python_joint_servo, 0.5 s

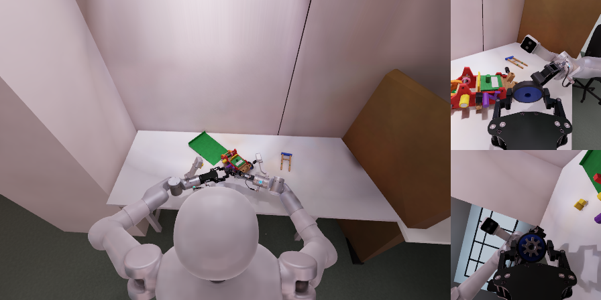R joints 37 32 -46 -72 103 42 32, 513 -12 152, 28 96 7, 35 -3 -94, 53. L joints -54 48 77 -88 -76 -5 -28, 506 13 149, 40 -92 -6, -89 -40 22, 54. Camera -122 -31 1109, 63 4 -78, 4 -100 -1
right.servo_j([0.653, 0.559, -0.799, -1.259, 1.797, 0.730, 0.556])
right.gripper.move(0.053)
left.servo_j([-0.947, 0.833, 1.344, -1.534, -1.326, -0.090, -0.492])
left.gripper.move(0.054)

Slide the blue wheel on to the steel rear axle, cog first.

right.servo_j([0.651, 0.560, -0.796, -1.264, 1.805, 0.736, 0.548])
right.gripper.move(0.068)
left.servo_j([-0.948, 0.833, 1.344, -1.534, -1.326, -0.089, -0.492])
left.gripper.move(0.042)
